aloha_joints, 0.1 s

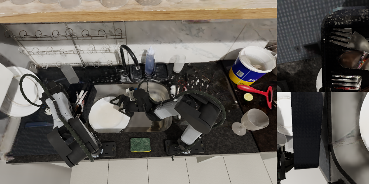R joints 50 92 29 39 -24 79, 205 122 110, 22 90 -38, -8 -37 -93, 93. L joints 33 69 48 -66 -11 -45, 141 361 110, -5 19 -98, 98 -17 -8, 3. Camera -163 16 872, 51 -2 -86, -4 -100 0
[0.584, 1.200, 0.843, -1.150, -0.184, -0.794, 0.03, 0.874, 1.610, 0.507, 0.673, -0.414, 1.382, 1.00]

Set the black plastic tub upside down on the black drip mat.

[0.564, 1.168, 0.869, -1.123, -0.157, -0.747, 0.00, 0.920, 1.768, 0.612, 0.885, -0.368, 1.453, 1.00]
